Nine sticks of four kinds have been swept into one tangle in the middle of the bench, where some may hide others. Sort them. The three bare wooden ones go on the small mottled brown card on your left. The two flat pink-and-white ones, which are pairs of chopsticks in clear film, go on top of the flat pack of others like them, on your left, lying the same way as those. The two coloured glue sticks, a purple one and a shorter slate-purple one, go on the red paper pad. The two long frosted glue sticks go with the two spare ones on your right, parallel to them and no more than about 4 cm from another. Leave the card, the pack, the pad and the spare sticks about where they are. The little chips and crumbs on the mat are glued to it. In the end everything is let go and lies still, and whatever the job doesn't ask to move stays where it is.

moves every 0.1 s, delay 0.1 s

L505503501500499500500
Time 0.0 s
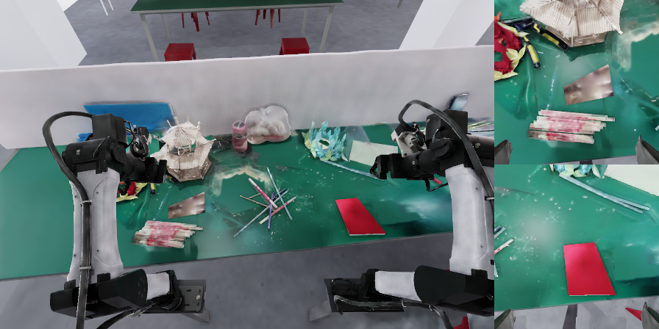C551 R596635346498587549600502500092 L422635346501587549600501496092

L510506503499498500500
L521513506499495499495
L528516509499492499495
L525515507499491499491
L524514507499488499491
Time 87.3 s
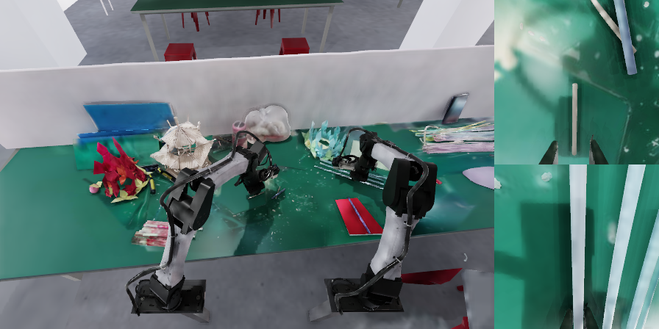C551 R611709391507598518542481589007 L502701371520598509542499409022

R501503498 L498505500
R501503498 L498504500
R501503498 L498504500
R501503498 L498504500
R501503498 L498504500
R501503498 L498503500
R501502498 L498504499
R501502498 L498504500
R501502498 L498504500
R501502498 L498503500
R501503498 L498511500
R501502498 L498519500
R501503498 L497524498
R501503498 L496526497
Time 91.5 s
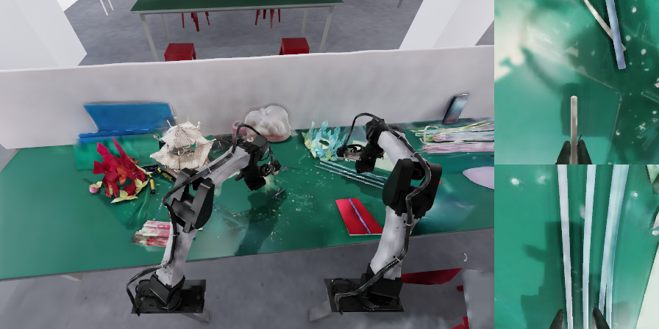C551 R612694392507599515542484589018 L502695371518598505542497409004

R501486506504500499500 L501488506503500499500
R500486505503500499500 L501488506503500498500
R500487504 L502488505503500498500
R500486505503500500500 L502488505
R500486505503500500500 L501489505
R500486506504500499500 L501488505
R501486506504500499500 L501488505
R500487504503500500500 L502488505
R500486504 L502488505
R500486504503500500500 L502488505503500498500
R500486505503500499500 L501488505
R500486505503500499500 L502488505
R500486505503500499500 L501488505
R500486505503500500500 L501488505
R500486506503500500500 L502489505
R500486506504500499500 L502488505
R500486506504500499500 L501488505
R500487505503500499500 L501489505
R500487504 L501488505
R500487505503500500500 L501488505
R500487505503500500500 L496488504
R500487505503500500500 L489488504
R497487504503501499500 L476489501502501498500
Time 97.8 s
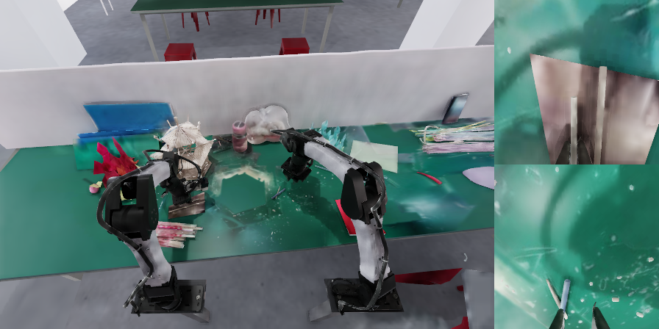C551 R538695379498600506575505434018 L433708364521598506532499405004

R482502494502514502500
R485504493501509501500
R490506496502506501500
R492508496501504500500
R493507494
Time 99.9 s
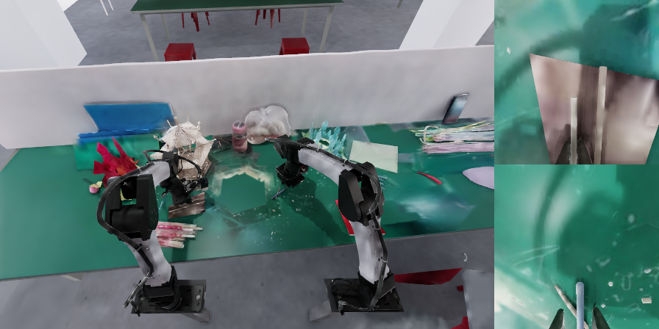C551 R532701378497600509563509423018 L433708364521597506532499405004

R498502498
hold
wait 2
R502508500
R502515500501500499500
R503519498
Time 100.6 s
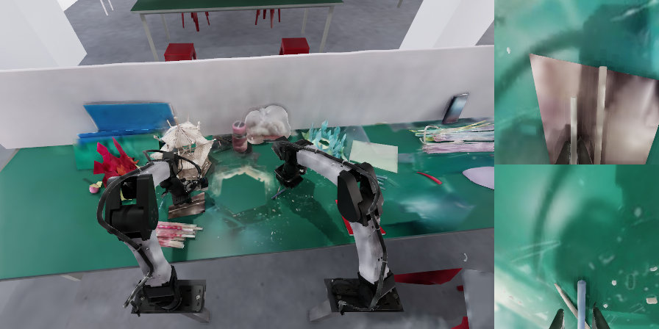C551 R531702378497600509564509423018 L433708364521597506532499405004

R503519497
R504518495
R504518494
R504513494
R504513493
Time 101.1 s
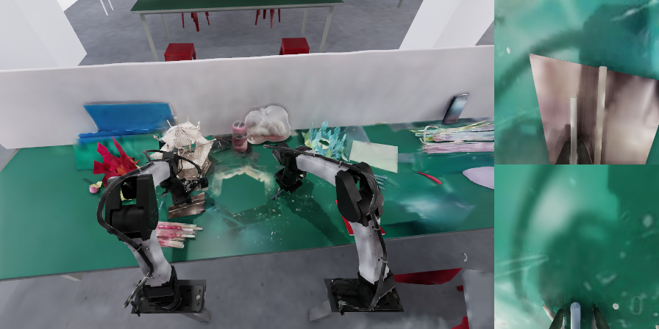C551 R532708377497599511563511423018 L433708364521597506532499405004

R504513493498500498495 L500500500500500500514
R504513493498500498495 L500500499500500500513
R504513494498500498492 L500499500500500500507
R503513494497500498493
R503513494497500498495
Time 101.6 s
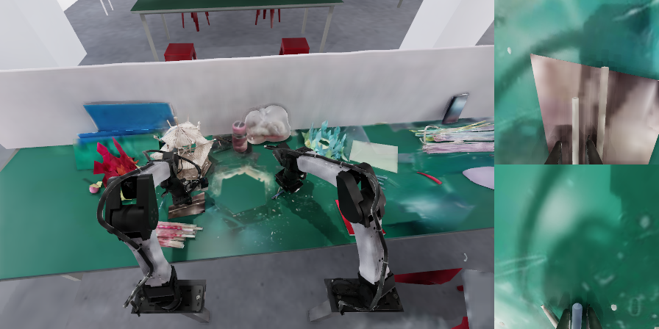C551 R532708377496599512563512424009 L433708364521597506532499405016

R503512494497500498495
R503512494497500498495
R503512494497500498495
R501507497497500498506 L500494502
R500502500497500498500 L500490504
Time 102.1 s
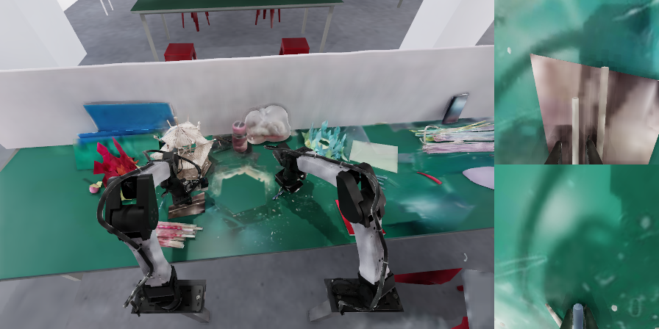C551 R532708377496599513563512424006 L433708364521597506532499405016

R498487504497500499500 L500477506
R496472508 L500465514503500501500
R495458510 L499454520507500501500
R493449512503500502500 L498449522509500501500
R495458510504500502500 L498454520509500501500
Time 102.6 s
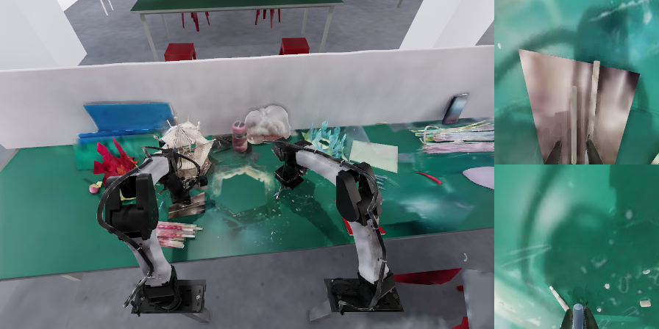C551 R532701377499600507564506423006 L433702361522597497532490406016

R495469508504500502500 L499459520511500501500
R497481505 L499466518511500501500
R497484505 L499471516510500501500
R497487505 L499473516510500501500
R498489504 L499474516511500501500
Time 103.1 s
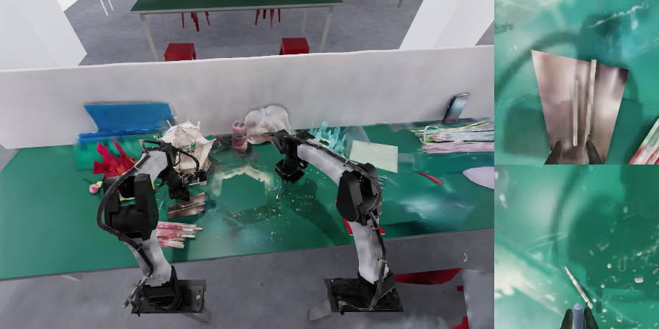C551 R532694378499600509564507423006 L433697362522597497532490406016

R498489504 L499475516510500501500
R498489504 L499475515510500501500
R498489504 L499475515510500501500
R498489504 L499476515510500501500
R498489504 L499475515510500501500
R498489504 L499475515510500501500
R498490504 L499475515510500501500
R499493502 L499475515510500501500
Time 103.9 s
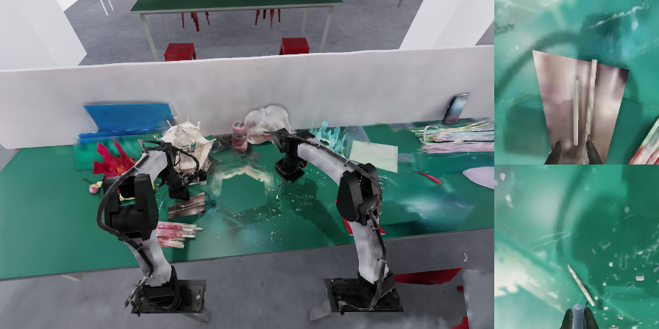C551 R531693379498600509564508423006 L433697362522597497532490406016

R499496501 L499475515510500501500
R499497500 L499479513509500501500
R500497500 L500487508506500501500
R500497500 L500496503
R500497500
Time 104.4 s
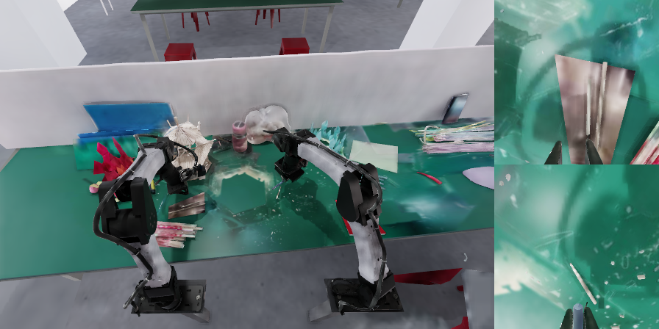C551 R531692379498599510564509423006 L433691365521598505532498405016

R500497500
R500497500
R500497500
R500497500
R500497500
R500497500
R500497500
R500497500
R504497499500498500500
R508497497500496500500
R519497492500490499500 L506501501500498500500
R531498485500484498500 L512501501500497499500
R540498484500480498500 L527501500500493498500
R545498485501477498500 L539502499499490497500
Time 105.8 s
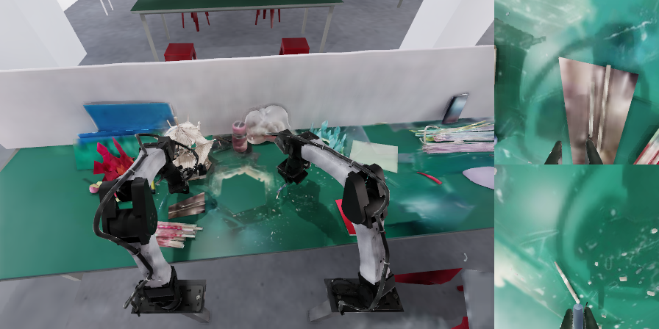C551 R536692375499600509570507429006 L434691367521598507533500406016

R537499487500479498500 L537503496498489497500
R532501486500480498500 L537506491496487497500
R530502487500480499500 L538509490495485497500
R533503485500480499500 L543509490495484497500
R527502489500484499500 L533509489495486497500
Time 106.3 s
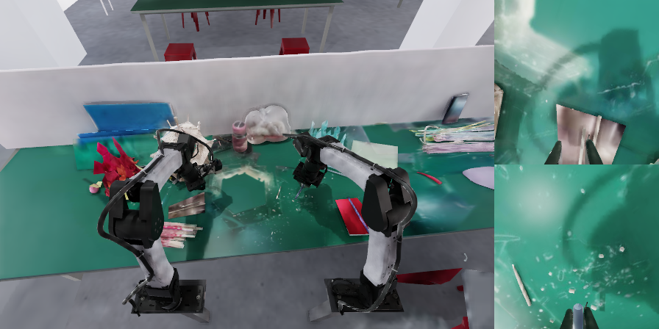C551 R549691370500600510585506447006 L451689370523597513542502409016

R526502489500484499500 L531509489495485498505
R526503487500482499500 L533509490496484498505
R531503485500481499500 L539509491496484498500
R525502488500484500500 L529511489495486499500
R525502488500484500500 L528512491495485499500
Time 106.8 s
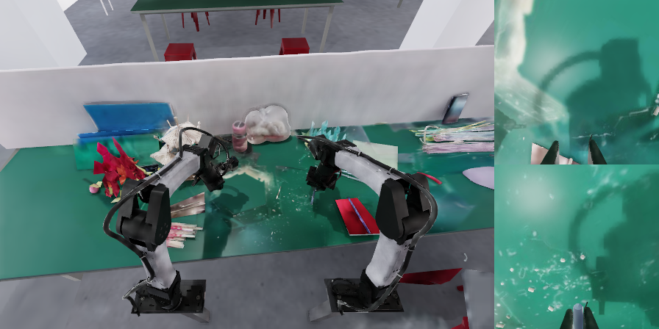C551 R560691366500599511593504464006 L467689370525595518555501416020

R526504487500483500500 L531512494496484499500
R530504484500482500500 L538514494496484499500
R523504487500484501500 L529514495495486500500
R522503487500483501500 L529515498496486500500
R523505486500482501500 L532514502497485500500
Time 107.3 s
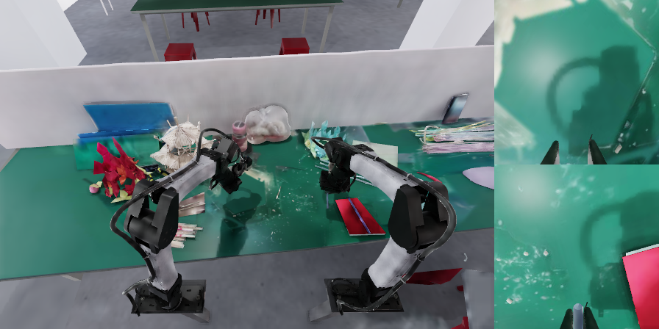C551 R571690362501599512598501480006 L481689368525595521566499425020

R527505484500481501500 L540513502498484500500
R521504487500484501500 L531513501497486501500
R519505487500483502500 L530514501498485501500
R521506485500482502500 L532513503498484501500
R525507483500481502500 L538514503499484501500
